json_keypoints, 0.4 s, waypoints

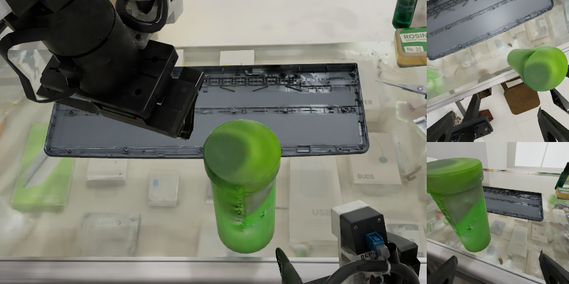R 160 -89 103, 90 32 -30, 32 -95 -3, 92. L 229 91 242, 15 -14 -98, -38 -92 7, 92. Camera -110 -21 694, 56 7 -82, 3 -100 -7
{"right": {"points": [52.0, -127.2, 138.7, 142.0, -36.1, 105.1, 178.2, -141.9, 101.3]}, "left": {"points": [211.2, 107.7, 359.4, 208.1, 39.7, 245.9, 250.6, 142.8, 238.0]}}

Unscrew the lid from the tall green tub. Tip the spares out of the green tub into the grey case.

{"right": {"points": [29.6, -34.2, 67.9, 138.4, 40.9, 61.6, 157.1, -69.3, 62.0]}, "left": {"points": [217.9, 17.0, 344.2, 199.5, -42.4, 227.3, 253.3, 55.4, 222.6]}}
